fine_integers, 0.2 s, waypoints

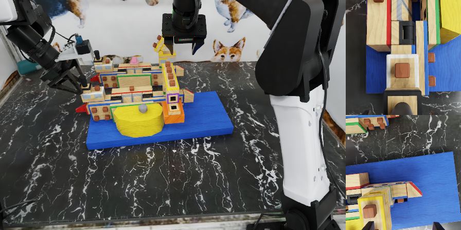R 396 -92 240, 40 1 -92, -3 -100 -3, 51. L 385 200 146, 3 -53 -85, -100 -5 0, 50. Camera -158 -35 505, 74 -4 -67, -6 -100 0
39592,-9194,23955,-30546,609,-6325,5107,38532,20004,14552,19590,-18592,5625,5035

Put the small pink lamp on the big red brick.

42281,-12173,25194,-30062,2326,-7728,5174,38303,21211,16144,19683,-18484,5612,5154
